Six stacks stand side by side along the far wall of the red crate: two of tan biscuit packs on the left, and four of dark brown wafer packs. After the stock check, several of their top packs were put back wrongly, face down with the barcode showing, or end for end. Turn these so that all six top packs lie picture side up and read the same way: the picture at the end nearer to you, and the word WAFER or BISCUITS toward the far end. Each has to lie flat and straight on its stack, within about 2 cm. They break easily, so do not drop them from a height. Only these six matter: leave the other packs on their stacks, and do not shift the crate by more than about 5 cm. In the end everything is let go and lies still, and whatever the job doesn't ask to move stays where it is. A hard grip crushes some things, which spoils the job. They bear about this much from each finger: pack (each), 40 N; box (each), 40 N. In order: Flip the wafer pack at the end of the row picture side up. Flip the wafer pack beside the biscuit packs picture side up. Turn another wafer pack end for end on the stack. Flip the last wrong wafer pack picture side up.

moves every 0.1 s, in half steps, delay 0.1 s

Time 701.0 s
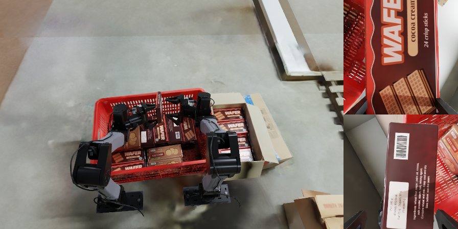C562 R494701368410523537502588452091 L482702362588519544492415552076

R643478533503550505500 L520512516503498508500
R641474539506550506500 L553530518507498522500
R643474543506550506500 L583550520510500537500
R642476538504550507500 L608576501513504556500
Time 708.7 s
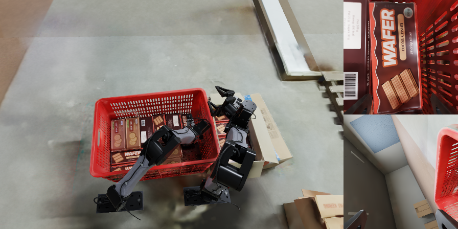C562 R545689379446512583473591469091 L525771363502588547599492510081

L499504498
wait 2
L484502505
L472500511
L429488520498502501500
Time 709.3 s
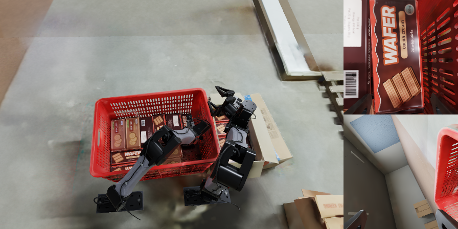C562 R545689379446512583473591469091 L524772362501589547599494510081

L402468533500504500500
L364450544502506499500
L347444548503508498500
L339460539502508496500
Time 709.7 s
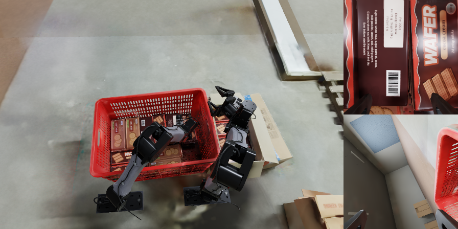C562 R545689379446512583473591469091 L504770362496591542599498512081

L340478533502510496500
L347496526504508495500
L354504522507508496500
L381500516508510495500
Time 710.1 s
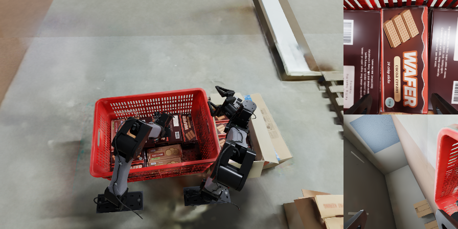C562 R545689379446512583473591469091 L474768363494592538599500515081

L406494517510510493500
L443486518513512494500
L467484519513512494500
L490486521513510494500
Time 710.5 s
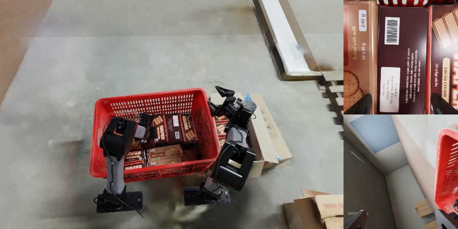C562 R545689379446512583473591469091 L457769361494593537599500515081

L498488523511508495500
L501488523511506495500
L500490522509504496500
L500490522509504496500
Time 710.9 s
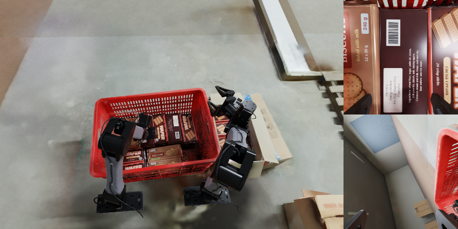C562 R545689379446512583473591469091 L456769361496592538599499512081

L499490520509502496500
L499492517508502497500
L500494512
L500496507
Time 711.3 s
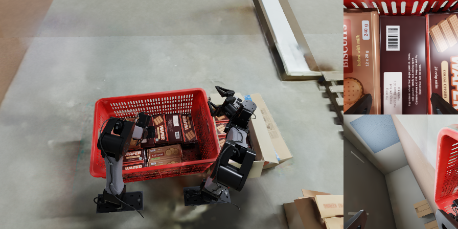C562 R545689379446512583473591469091 L456768363498591541599498511081

hold
hold
hold
hold
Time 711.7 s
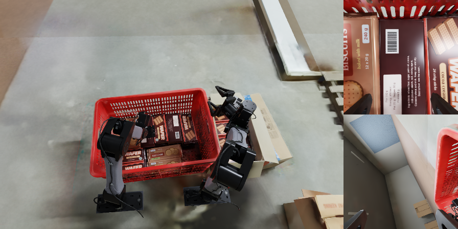C562 R545689379446512583473591469091 L456767364498591542599497511081

hold
L502512499498500501500
L503522501494498502500
L503532501492498503500
L504540502491498501500
L503540501489498502500
L502536496491498501500
L502528496492498503500
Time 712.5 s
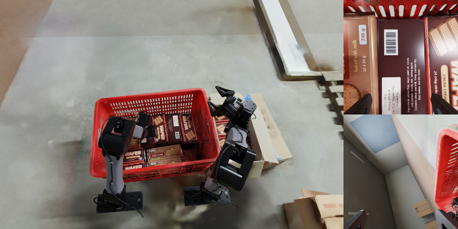C562 R545689379446512583473591469091 L456769365498591541599497510081

L501526494494498502500
L502526496494498502500
L502526496493498500500
L502522496493498500500
